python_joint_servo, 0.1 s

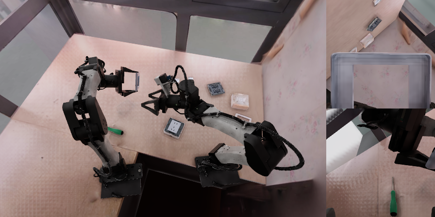R joints 34 70 38 21 -40 26, 245 64 246, 27 95 -15, 78 -30 -54, 93. L joints 7 104 85 -62 67 -52, 375 120 215, 18 -91 -39, 71 -16 69, 86. Camera -142 23 865, 48 -3 -88, -10 -99 -2
right.servo_j([0.592, 1.221, 0.655, 0.368, -0.697, 0.449])
right.gripper.move(0.093)
left.servo_j([0.120, 1.819, 1.491, -1.077, 1.168, -0.910])
left.gripper.move(0.086)

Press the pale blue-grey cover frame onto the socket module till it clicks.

right.servo_j([0.325, 1.354, 0.564, 0.958, -1.127, 0.785])
right.gripper.move(0.094)
left.servo_j([0.126, 1.766, 1.499, -1.027, 1.191, -0.928])
left.gripper.move(0.044)
